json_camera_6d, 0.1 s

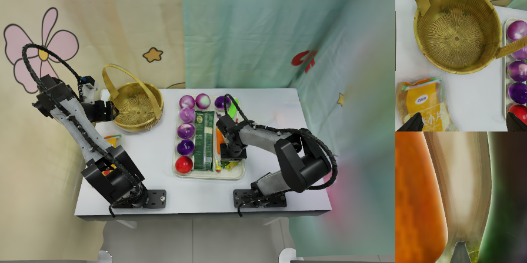R 135 118 952, -4 49 87, 100 0 5, 0. L -319 -60 780, 20 -2 98, 97 -11 -20, 84. Camera 902, 2 -49 -87
{"right": {"position": [0.135, 0.118, 0.952], "rotation": [-0.027, -0.870, 0.493, 0.999, -0.002, 0.051], "gripper": 0.000}, "left": {"position": [-0.319, -0.060, 0.780], "rotation": [-0.114, -0.993, 0.002, 0.973, -0.113, -0.201], "gripper": 0.084}}

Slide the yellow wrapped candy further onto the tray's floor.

{"right": {"position": [0.134, 0.125, 0.945], "rotation": [-0.022, -0.875, 0.484, 0.998, 0.006, 0.055], "gripper": 0.000}, "left": {"position": [-0.318, -0.060, 0.780], "rotation": [-0.113, -0.994, 0.001, 0.973, -0.111, -0.201], "gripper": 0.084}}
